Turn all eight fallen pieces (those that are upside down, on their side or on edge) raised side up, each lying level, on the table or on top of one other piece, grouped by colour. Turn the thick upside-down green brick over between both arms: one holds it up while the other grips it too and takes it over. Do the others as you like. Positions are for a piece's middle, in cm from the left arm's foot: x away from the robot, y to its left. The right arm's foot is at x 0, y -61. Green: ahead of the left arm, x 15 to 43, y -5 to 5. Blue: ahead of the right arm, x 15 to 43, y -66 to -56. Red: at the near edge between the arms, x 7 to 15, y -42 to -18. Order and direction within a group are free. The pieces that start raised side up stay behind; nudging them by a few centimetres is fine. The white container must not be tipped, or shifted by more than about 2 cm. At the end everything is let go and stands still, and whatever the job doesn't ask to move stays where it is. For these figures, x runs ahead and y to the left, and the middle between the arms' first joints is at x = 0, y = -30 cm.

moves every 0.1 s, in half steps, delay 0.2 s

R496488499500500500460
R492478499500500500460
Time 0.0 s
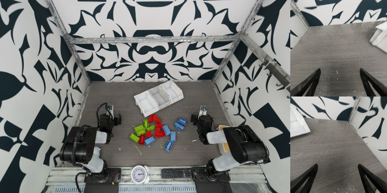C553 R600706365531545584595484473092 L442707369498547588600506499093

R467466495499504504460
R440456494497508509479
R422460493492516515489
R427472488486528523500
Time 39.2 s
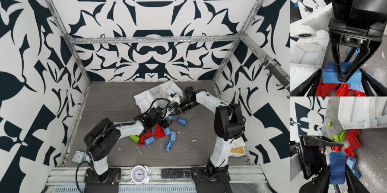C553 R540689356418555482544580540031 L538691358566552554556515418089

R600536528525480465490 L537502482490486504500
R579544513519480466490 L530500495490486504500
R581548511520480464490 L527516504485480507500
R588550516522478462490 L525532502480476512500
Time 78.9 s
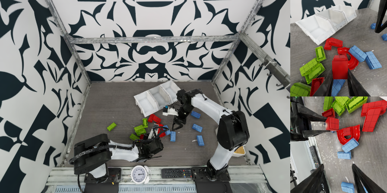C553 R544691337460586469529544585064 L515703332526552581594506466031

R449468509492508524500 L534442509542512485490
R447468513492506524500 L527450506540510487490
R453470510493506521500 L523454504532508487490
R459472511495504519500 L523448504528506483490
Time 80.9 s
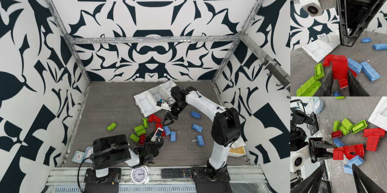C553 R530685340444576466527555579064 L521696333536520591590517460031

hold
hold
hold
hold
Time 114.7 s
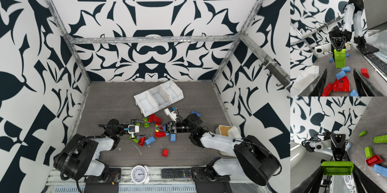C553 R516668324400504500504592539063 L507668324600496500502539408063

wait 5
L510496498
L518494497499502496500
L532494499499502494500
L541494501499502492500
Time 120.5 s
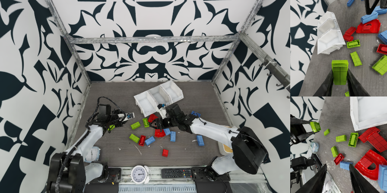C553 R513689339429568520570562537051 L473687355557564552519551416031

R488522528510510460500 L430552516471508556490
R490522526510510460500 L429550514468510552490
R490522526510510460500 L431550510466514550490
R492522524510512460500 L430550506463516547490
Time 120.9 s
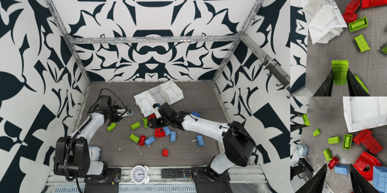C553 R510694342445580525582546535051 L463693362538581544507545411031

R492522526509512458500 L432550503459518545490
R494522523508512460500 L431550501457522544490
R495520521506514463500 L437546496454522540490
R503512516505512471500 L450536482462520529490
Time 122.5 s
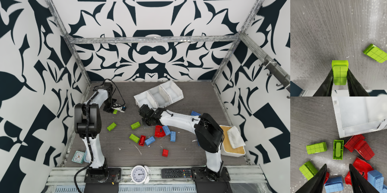C553 R505706349483593534596507529051 L441709376500600508476508403031

R493492505 L497508470484504499490
R493492505 L497508470486504498490
R493492505 L497508470486504498490
R493492505 L499510468484504499490
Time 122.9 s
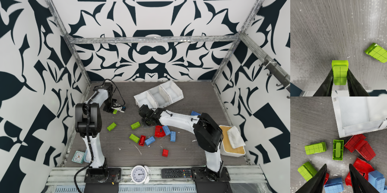C553 R505706349484593533596507528051 L441710377500600507475507403031

R494492503 L499510470486502498490
R498496500 L500508478490502500490
L502502486494502499490
R502502498 L501502492
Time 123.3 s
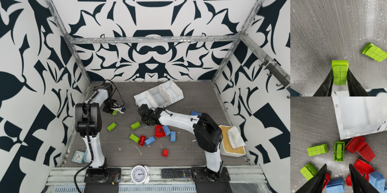C553 R504705350483592535596507528051 L440711375499600503474503403031

L501502496
hold
hold
hold
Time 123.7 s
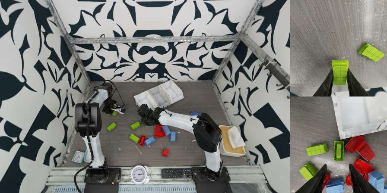C553 R504705350484592535596506527051 L440711373499600501473501404031

R497512505502500498495 L504510497
R495524509501502496495 L506520497
R494544513503502495500 L505534495
R495556517503504495500 L507546495
R495554517504504497500 L506548499
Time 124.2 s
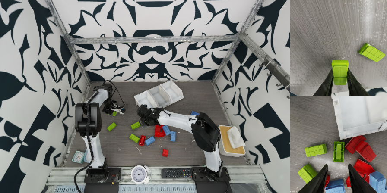C553 R504708350486593535596504527046 L440712373499600501473501404031

R494548515504504497500 L507544503
R496536513 L505532507
R496526513 L505524505
R498512511 L505514505
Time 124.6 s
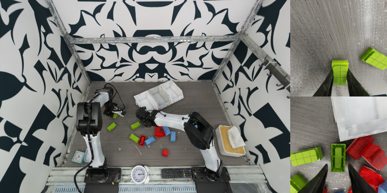C553 R504716351490593535597501526046 L440718372499600499473499404031

R499506508 L504510501
R501504506504502499495 L504508499500498498527
R503506504502502500495 L504508499500498498527
R503506504 L506508499500498498518
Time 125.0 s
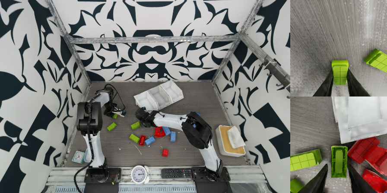C553 R503718352490593536597501526045 L440720373499600501473500404035

R500506502 L508506499
R502506500 L506504499
R504506499 L504504497
R504504499500500498480 L502492498
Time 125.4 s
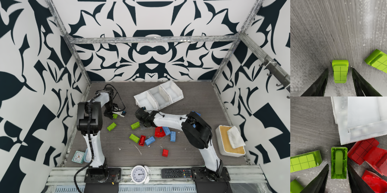C553 R503718353490592537597501525042 L440720373500600501473501404056

R506504499500500498480 L502480498
R506504497500500498489 L503464495502496498500
R506504497500500498491 L507450495505492495500
R503492493500500498491 L512438496512484490500
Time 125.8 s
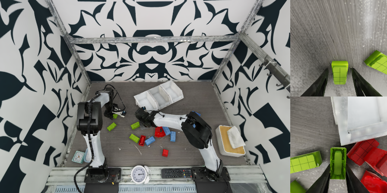C553 R503718353490592537597501525031 L441721372500600500474500403056

R501480492498500498491 L515426495520478487500
R493454485 L521426490525470480537
R487430482 L525430494528466475537
R477408482497498505490 L528438495529462469519
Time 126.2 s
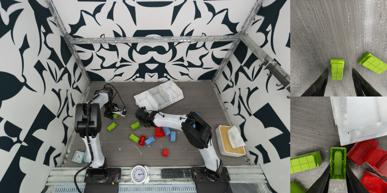C553 R503718353490592537597500524031 L443716370505600502481503402065

R469394485498500512490 L527440502531460466500
R473398486490500528490 L531440503533460464500
R473398484485500541490 L534440507532462462500
R471402487478500552490 L536440508532464460500
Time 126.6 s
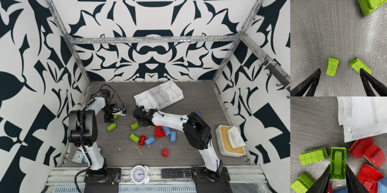C553 R500712351491593535597500525031 L446710365516598513499513401092

R474412488475500557490 L534438511534464458500
R476430488473500557490 L536438508531466456500
R469438487473498559490 L536436508531468454500
R463438486474496563490 L538436512531470452500
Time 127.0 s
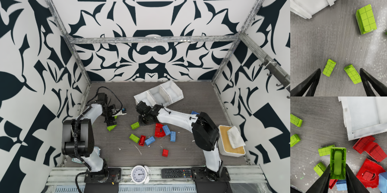C553 R499703350474593526595521522031 L450706361529592526521520404092

R460430488477496567490 L538436510530472450500
R458422491479496568490 L538434510530474446500
R456418493481496570490 L538430510530476446500
R456414493481496570490 L538428512527480445500
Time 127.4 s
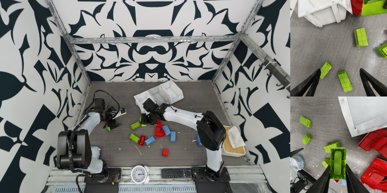C553 R498702348455588514589543514031 L455702357542582538540521411092

R456412493481494570490 L540428510527484445500
R457408495482494572490 L540426508525488443500
R459406495482494572490 L539426506525490441500
R461404494484494574490 L539422506525494441500
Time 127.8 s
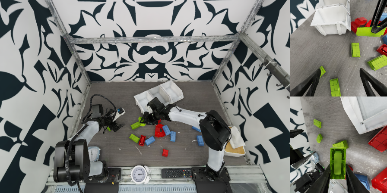C553 R496700348435576506576565503031 L460699354556568548555513418092

R461400494486494573490 L539422504525498441500
R463394496486492573490 L539418502523504441500
R463390498488492575490 L538416500523508441500
R467392499488492575490 L538414498521512444500
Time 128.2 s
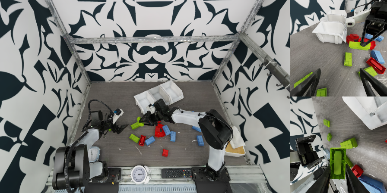C553 R494699347418558499558581490031 L466696351569550552562497422092

R471402497487492571490 L536418494519516446500
R475418496495490556490 L526430498518514463500
R481428495496490549490 L524434496517516471500
R485430494498490547490 L522436496518514477500
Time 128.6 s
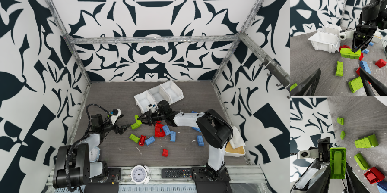C553 R491692347406533498533592479031 L471691349581530551557480420092

R489434494497492545490 L521446492517514479500
R493442495500492536490 L515458493516512485500
R495442495503492532490 L517458495516510489500
R495442495507492527490 L517458495517508493500
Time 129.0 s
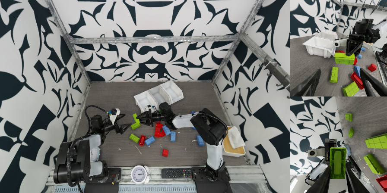C553 R488689347401516497517594472031 L473686348586519547551473418092

R495448493508492525490 L517460493515508495500
R497456492508492521490 L517464491515506495500
R498462490507492519490 L513464494518504497500
R500466490509492515490 L510466496518504499500
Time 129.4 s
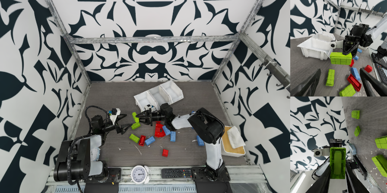C553 R487685348400507497508595469031 L476685347588515544547470417092

R500470490510492512490 L504464501520502501500
R501472492510492511490 L503466504520502501500
R501474492512492508490 L503468504520502501500
R501476492512492508490 L503468504520502501500
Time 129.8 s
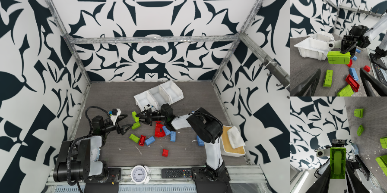C553 R487684348400503497504595468031 L477684345589514544546469417092

R501478492509494507490 L503472504516502501500
R499482496509496505490 L502478502512500502500
R500486498507498503490 L500488502506500501500
R500490500 L499494504
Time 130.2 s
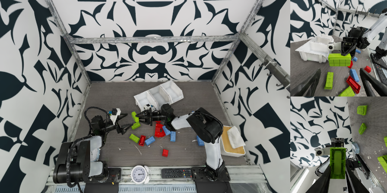C553 R487682347400501494503595470031 L477681346589512544545474415092

R498490502 L499500504
R498492502 L499500504
R498492502 L499500504
R498492502 L499500504
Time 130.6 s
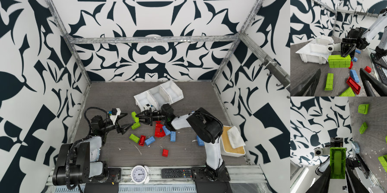C553 R487682346400500493502596472031 L477680345589511544545476414092

R499492504 L499500504
R499492504 L499500504
R499492504 L499502504
R498492502 L498504502
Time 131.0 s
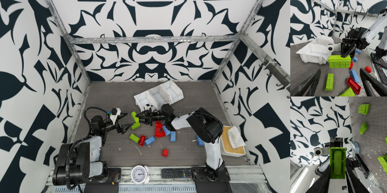C553 R487682346400500493502596472031 L477680346589511544545476414092

R500494502 L498504502
R500496500
R500496500
R500496500
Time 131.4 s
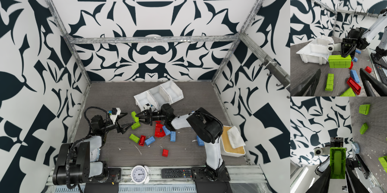C553 R487681346400500493502596473031 L477680346589511544545476414092

hold
hold
hold
hold
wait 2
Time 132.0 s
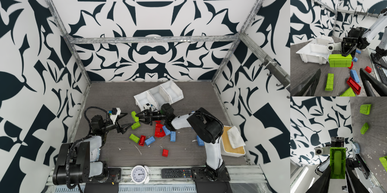C553 R487681346400500493502596473031 L477680346589511544545476414092

L509502503
L517502505
L526502512
L527496516504498499500
L523492518506496499500
L515490516506494497500
L513490516506494497500
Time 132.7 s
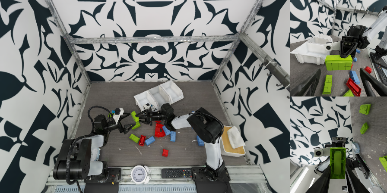C553 R487681346400500493502596473031 L481682346590512542543475413092

L511490516506494497500
L514490514504496497500
L510488512504496497500
L510488512504496497500
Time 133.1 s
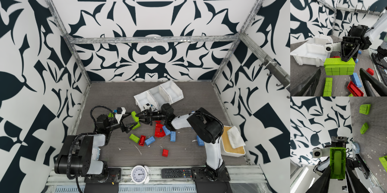C553 R487681346400500493502596473031 L484682348590512542544476414092

L510490511
L508490509
L503490508
L501490506504496497486
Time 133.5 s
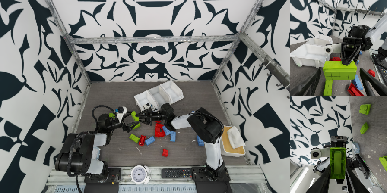C553 R487681346400500493502596473031 L485682349590512543544476414092

L501490506504498497486
L501490504504498497492
L501490504
L500492502
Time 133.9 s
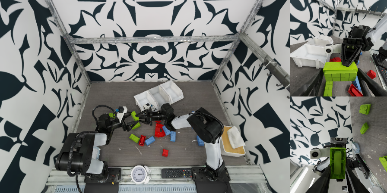C553 R487681346400500493502596473031 L486682349589512543545476414079

L500494502
L500498500500498500476
L500500500500500500476
L500500500500500500487
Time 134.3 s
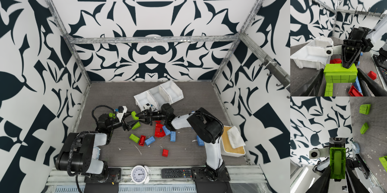C553 R487681346400500493502596473031 L486681350589510544545477414073

L500500500500500500492
L500500500500500500492
L500500500500500500492
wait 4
R500500500500500500526
R500500500500500500526
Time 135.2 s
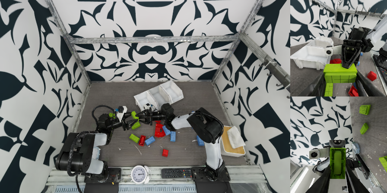C553 R487681347400500493502596473031 L486681350589510544545477414063

R500500500500500500518
hold
hold
hold
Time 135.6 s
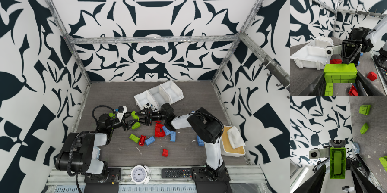C553 R487681347400500493502596473056 L486681350589510544545477414063

R508500501 L491502493
R514500502 L482502489
R522502498 L471506483498498502490
R528504495502502498500 L465510475496498503490
R530510487509504490500 L466516467491496508490
R529518481515506483500 L467524463487494508490
R527526479524508474533 L469532461480490513490
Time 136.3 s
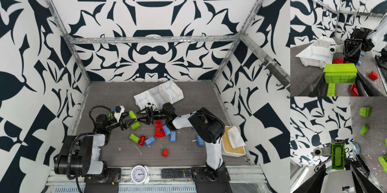C553 R489680348400500495501596474056 L481680350587510548549478416063

R523538482529510465533 L467540463474484516490
R521552480531508456517 L466548465471480519490
R521564480530506450500 L462556468465476522490
R518572473530502446500 L459564470462476525490
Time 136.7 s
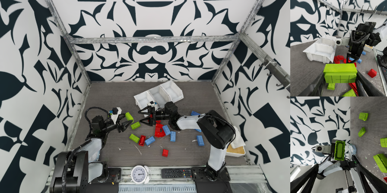C553 R493677346400508499509599487088 L476679347583516553555478420063

R513572469530498446500 L459564470462476527490
R512566472532494446500 L457556473464478528490
R510554476534490448500 L457546475466478530490
R512550476534486450500 L457542475467480532490
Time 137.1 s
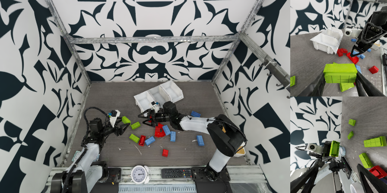C553 R495682343405530504530595502088 L471684343574532559567475430063

R514548473534484450500 L457542473467482532490
R515550471532480448500 L457542471467484532490
R515548469530478448500 L456540469467486532490
R515546471528476451500 L456538467467488532490
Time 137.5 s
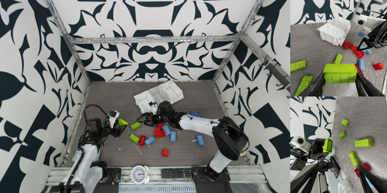C553 R495685340413548506549585521088 L465688341562549561577476441063

R517548471528474451500 L456534467469488534490
R519550470526472449500 L456536465467490534490
R519554468524470447500 L458536464467492534490
R519560468522468448500 L458536464465494532490
